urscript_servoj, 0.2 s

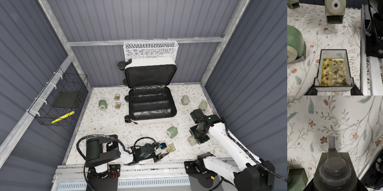R joints 13 61 48 -76 5 82, 146 -287 107, 4 -8 -100, -94 -35 -1, 49. L joints -77 99 23 53 -1 -1, 94 -87 60, 23 -89 -39, -97 -25 1, 46. Camera -124 49 873, 65 -1 -76, -4 -100 -2
servoj([0.2239, 1.0650, 0.8366, -1.3323, 0.0918, 1.4305]) # right
rq_move(122) # right
servoj([-1.3482, 1.7291, 0.4047, 0.9187, -0.0178, -0.0163]) # left
rq_move(129) # left

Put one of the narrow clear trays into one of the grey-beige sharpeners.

servoj([0.3278, 1.0233, 0.8241, -1.3906, 0.1082, 1.6625]) # right
rq_move(152) # right
servoj([-1.3639, 1.7678, 0.4742, 0.9147, -0.0112, -0.0204]) # left
rq_move(157) # left
